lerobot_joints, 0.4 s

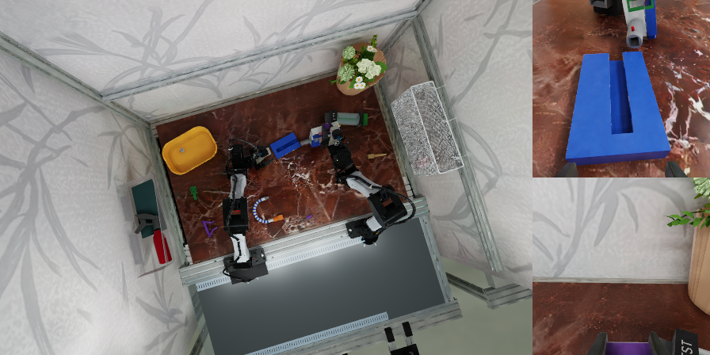R joints 15 106 45 53 14 2, 491 -214 163, 99 2 -14, 2 -100 0, 28. L joints -13 136 80 7 60 44, 457 52 30, 13 -92 -38, -99 -14 0, 58. Camera 285 116 1378, 5 -1 -100, -27 -96 0
{"right_j1.pos": 15.1, "right_j2.pos": 105.8, "right_j3.pos": 44.6, "right_j4.pos": 53.3, "right_j5.pos": 13.6, "right_j6.pos": 1.7, "right_grip.pos": 30, "left_j1.pos": -12.9, "left_j2.pos": 135.8, "left_j3.pos": 80.2, "left_j4.pos": 7.3, "left_j5.pos": 60.1, "left_j6.pos": 43.9, "left_grip.pos": 62}

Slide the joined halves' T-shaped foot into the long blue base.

{"right_j1.pos": 18.4, "right_j2.pos": 109.0, "right_j3.pos": 46.7, "right_j4.pos": 61.8, "right_j5.pos": 15.5, "right_j6.pos": 0.9, "right_grip.pos": 18, "left_j1.pos": -12.9, "left_j2.pos": 135.8, "left_j3.pos": 80.2, "left_j4.pos": 7.3, "left_j5.pos": 60.1, "left_j6.pos": 43.9, "left_grip.pos": 62}
